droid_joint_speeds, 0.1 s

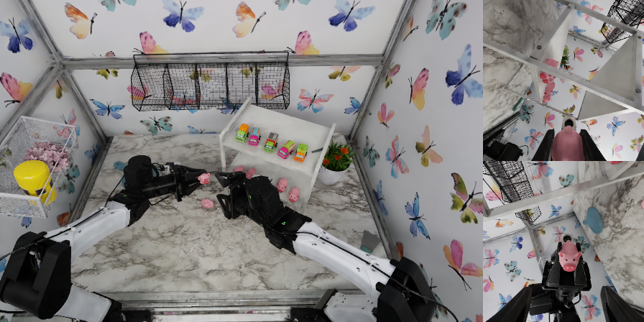R joints 46 72 51 5 0 104, 296 -5 273, 68 68 -28, -37 -2 -93, 69. L joints -20 86 51 20 45 -101, 355 55 242, 40 -90 -19, 41 -1 91, 23. Camera -122 -61 893, 63 -1 -77, -1 -100 0

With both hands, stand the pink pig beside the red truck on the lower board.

[0.01, 0.00, -0.01, 0.01, 0.01, 0.00, 0.21, 0.00, 0.00, 0.01, -0.01, 0.00, -0.01, 0.78]
